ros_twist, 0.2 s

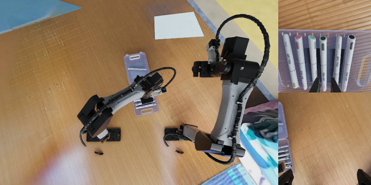R 279 -277 300, 47 -1 -88, 0 -100 1, 93. L 216 -24 63, 8 -9 -99, -97 -22 -6, 18. Camera -14 19 878, 30 0 -95, -1 -100 0

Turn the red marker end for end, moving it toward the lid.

right_twist: {linear: {x: 0.000, y: 0.000, z: 0.000}, angular: {x: 0.00, y: 0.00, z: 0.00}}
right_gripper: {position: 0.093}
left_twist: {linear: {x: -0.029, y: -0.001, z: -0.020}, angular: {x: 0.03, y: 0.05, z: 0.04}}
left_gripper: {position: 0.016}
